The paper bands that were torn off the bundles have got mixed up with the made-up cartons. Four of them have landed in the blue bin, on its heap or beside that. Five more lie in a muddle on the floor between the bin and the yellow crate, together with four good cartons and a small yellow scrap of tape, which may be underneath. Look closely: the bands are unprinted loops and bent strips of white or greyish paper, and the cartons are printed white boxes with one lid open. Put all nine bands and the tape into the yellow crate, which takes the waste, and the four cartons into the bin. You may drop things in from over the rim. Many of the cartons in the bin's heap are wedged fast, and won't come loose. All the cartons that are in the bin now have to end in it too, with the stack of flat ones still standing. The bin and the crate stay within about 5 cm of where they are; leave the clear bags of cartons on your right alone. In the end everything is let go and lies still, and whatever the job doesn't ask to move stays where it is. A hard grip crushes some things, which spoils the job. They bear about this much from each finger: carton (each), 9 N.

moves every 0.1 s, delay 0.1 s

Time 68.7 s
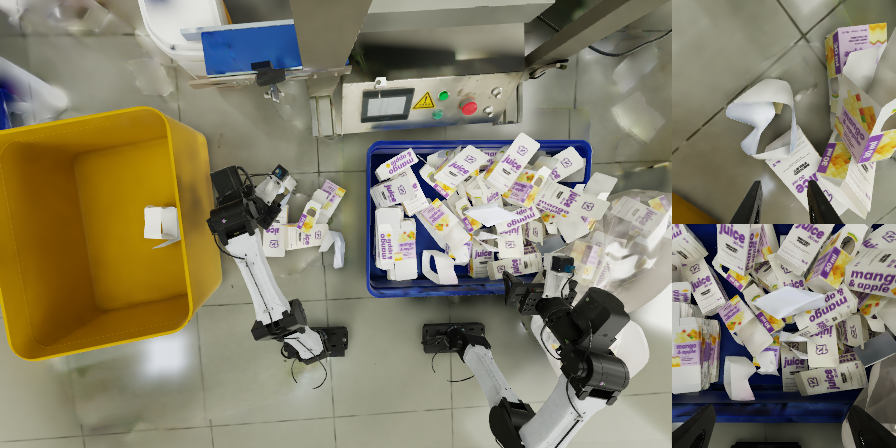C597 R620688199500590544600500500095 L471730238525596509578485439034

hold
hold
hold
hold
hold
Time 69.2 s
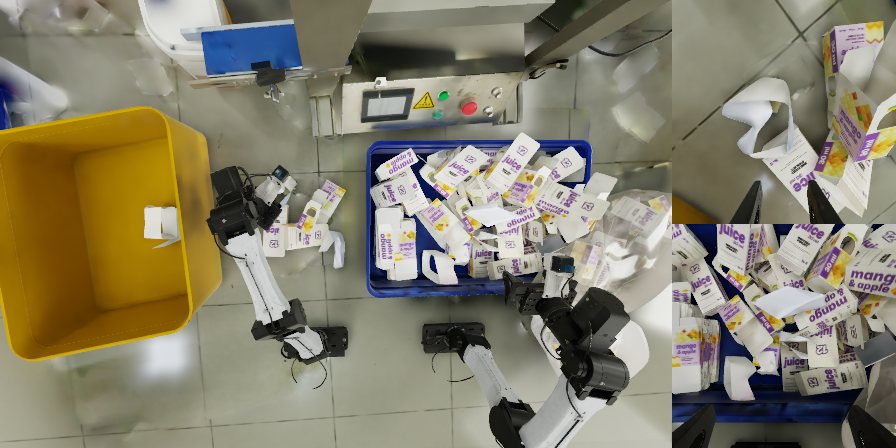C597 R620688199500590544600500500095 L471730238525596509578485439034

hold
L503511503498500500500
L507521506495500499500
L511530507494500498500
L512534507493499498500
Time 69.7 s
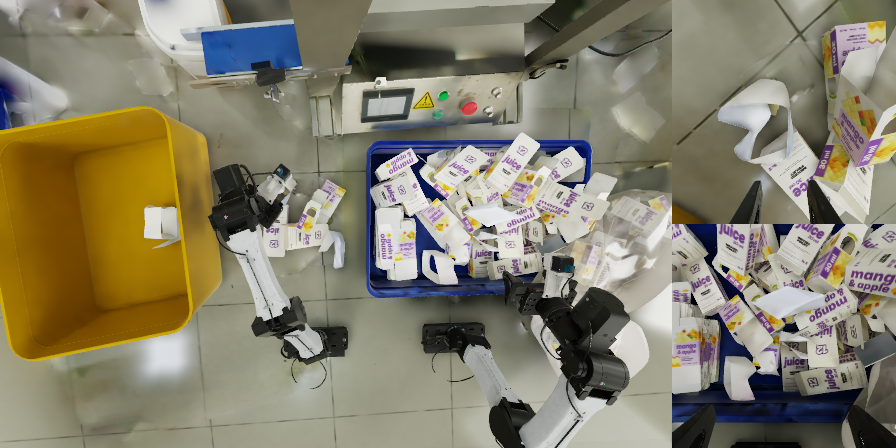C597 R620688199500590544600500500095 L473735239527596505577482439034

L510531503494499499500
L508529501495498500500
L507530499496498500500
L506531499496498500500
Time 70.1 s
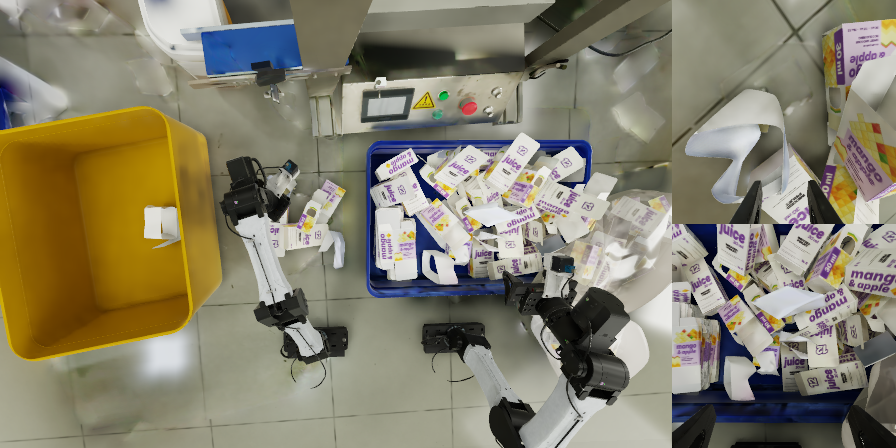C597 R620688199500590544600500500095 L477744239528596499577477440034

L504526500
L503520501
L501514501
L500510500
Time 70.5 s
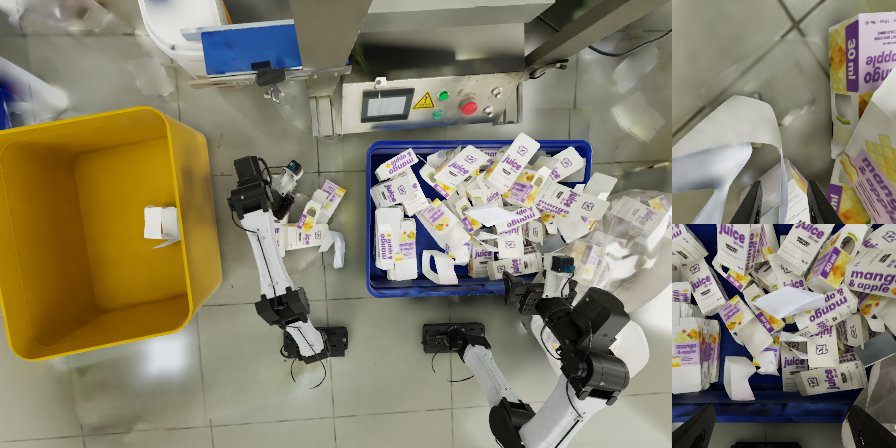C597 R620688199500590544600500500095 L479750239529596497577475441034

L500506500500500501483
L500506499500500501483
L500505498499500501484
L500505497499500501492
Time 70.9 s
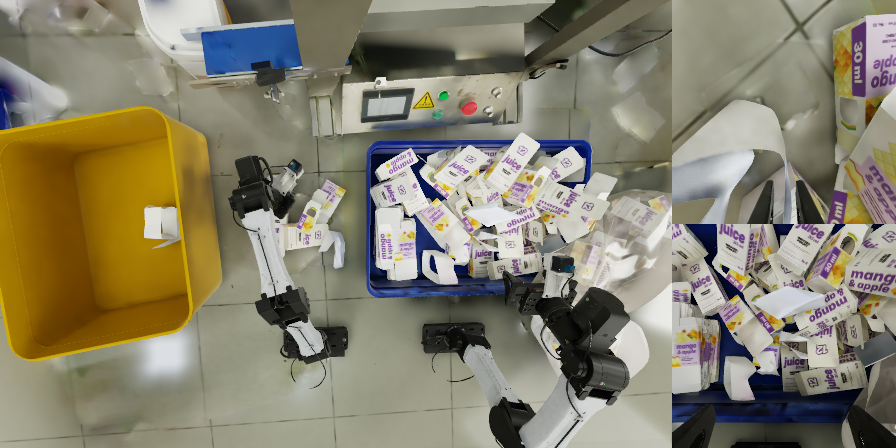C597 R620688199500590544600500500095 L479751240529596498577476441013

L500504497499499501492
L499504497
L499502497
L499502497
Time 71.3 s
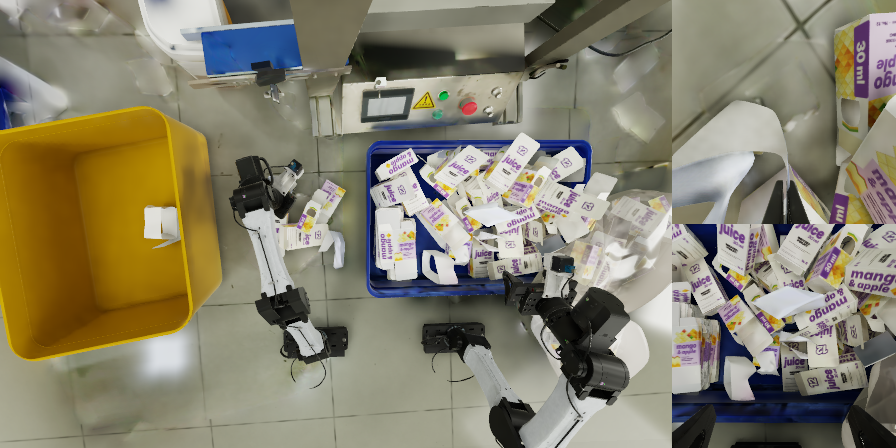C597 R620688199500590544600500500095 L479751240529596498577476441004

L498488498501500501500
L497474499503500502500
L496457499505500502496
L495440500507500503500
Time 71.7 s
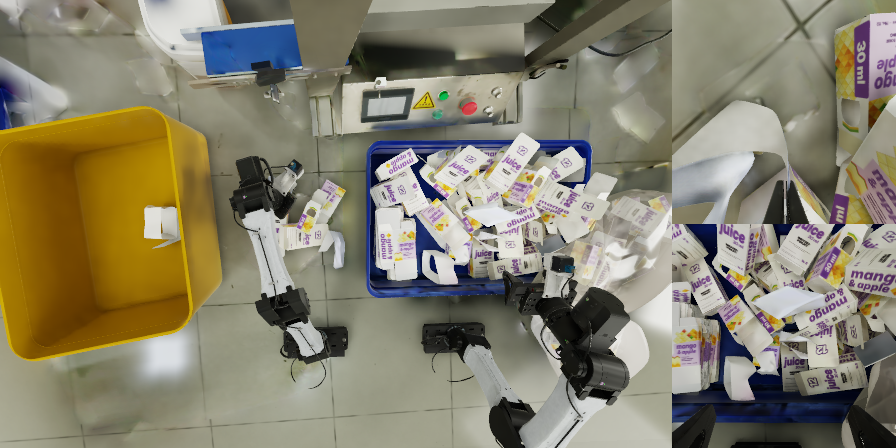C597 R620688199500590544600500500095 L479751239529596498577476441002

L494424502513496504500
L495414502516492504500
L497409499518487504500
L497408500520483504500
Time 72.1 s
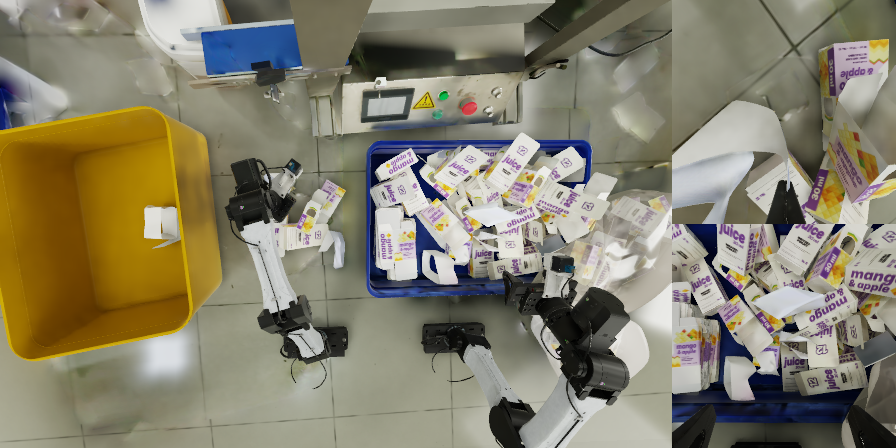C597 R620688199500590544600500500095 L479732241525596511581485443001

L497411500521481503500
L496412501522480503500
L496422503521482502500
L495430505519484502500
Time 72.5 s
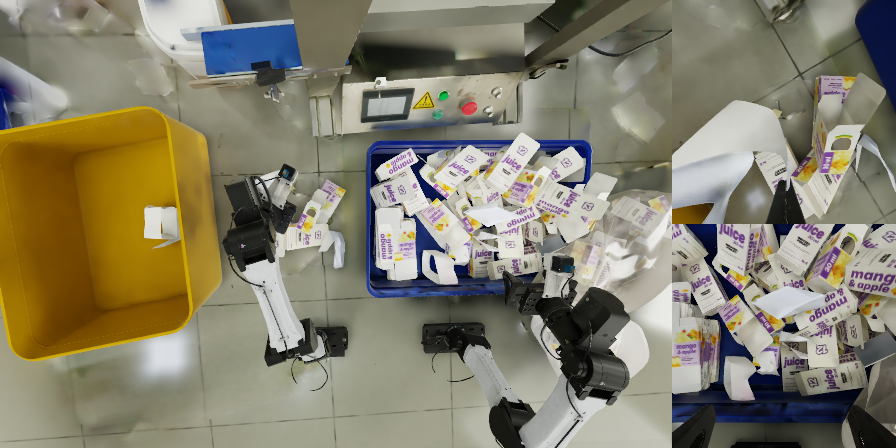C597 R620688199500590544600500500095 L479709240519593530590496457001

L495450505514489502500
L495466504510493502500
L496478500507496502500
L496480500506498503500
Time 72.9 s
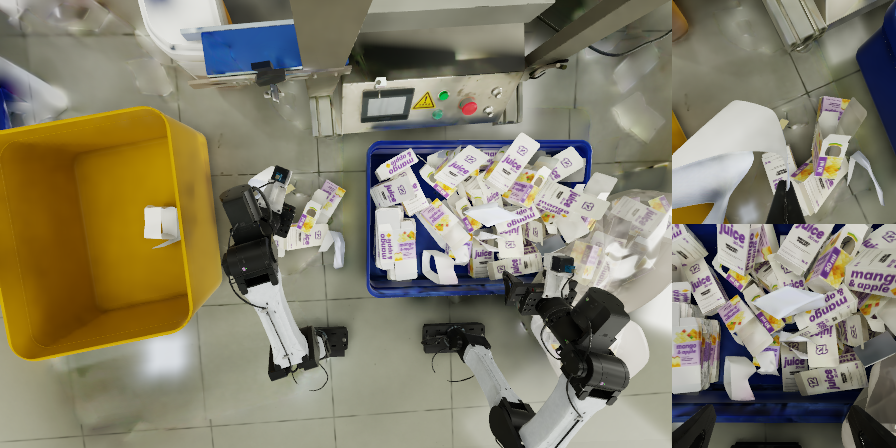C597 R620688199500590544600500500095 L478702241517591538593498464001

L496480500506498503500
L495480500506499503500
L496480500506499503500
L498483500506500502500
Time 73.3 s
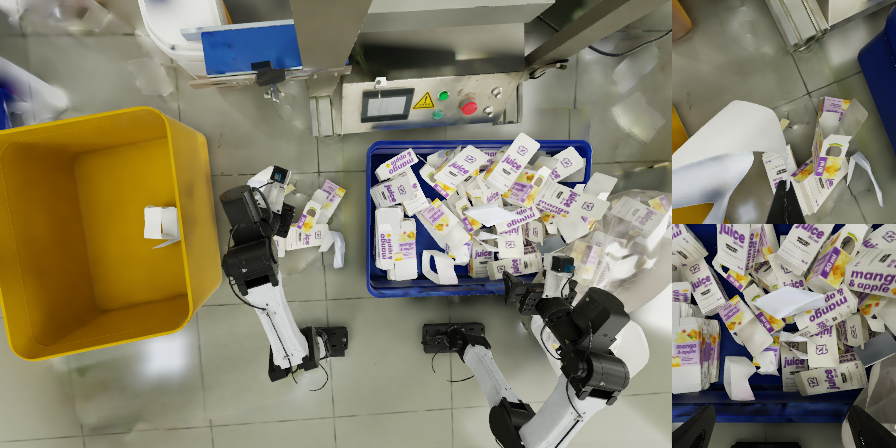C597 R620688199500590544600500500095 L478700241515590540594500465001

L499489500504500502500
L498497501
L498503503
L498506503
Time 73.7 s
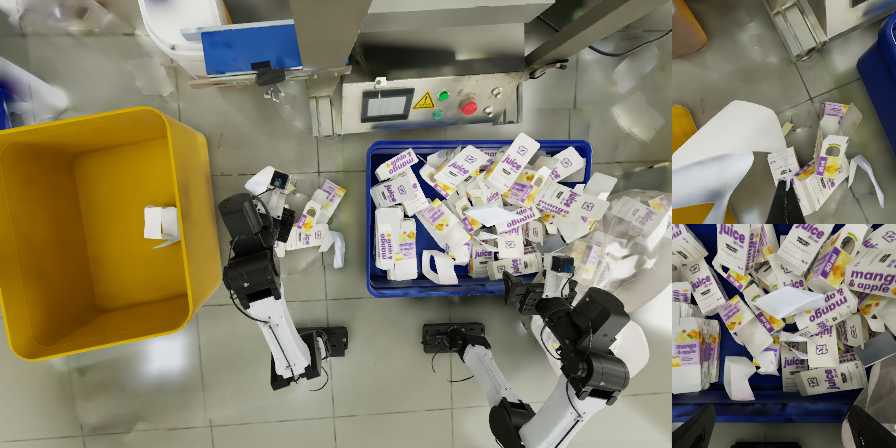C597 R620688199500590544600500500095 L478695241514589544594503465001

L498506502
L499506502
L499506502
L499507501
